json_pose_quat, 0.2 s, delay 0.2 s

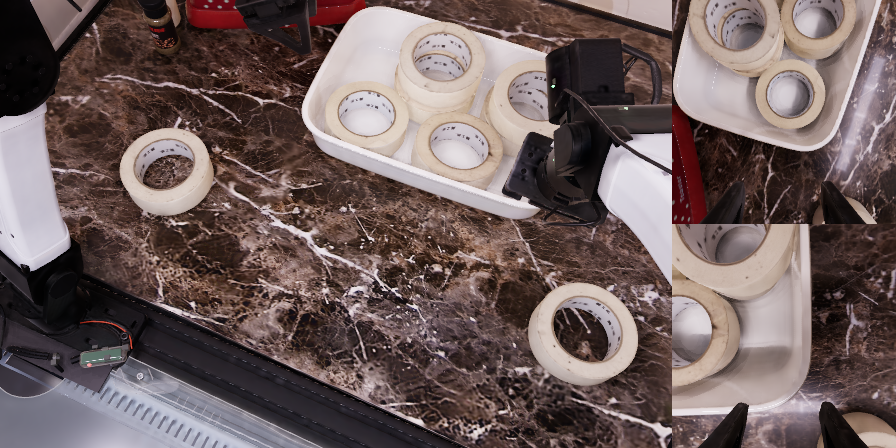R 331 -179 107, 39 1 -92, -3 -100 -2, 50. L 381 150 186, 12 -36 -92, -95 -30 -1, 51. Camera -86 -96 717, 41 18 -89, 40 -92 0
{"right": {"position": [0.331, -0.179, 0.107], "rotation": [0.007, -0.980, 0.015, -0.199], "gripper": 0.050}, "left": {"position": [0.381, 0.150, 0.186], "rotation": [0.110, 0.791, -0.580, 0.159], "gripper": 0.051}}

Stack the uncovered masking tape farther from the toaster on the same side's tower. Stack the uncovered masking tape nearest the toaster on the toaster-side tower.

{"right": {"position": [0.361, -0.152, 0.108], "rotation": [-0.008, -0.977, 0.038, -0.208], "gripper": 0.051}, "left": {"position": [0.416, 0.112, 0.158], "rotation": [0.102, 0.794, -0.583, 0.141]}}
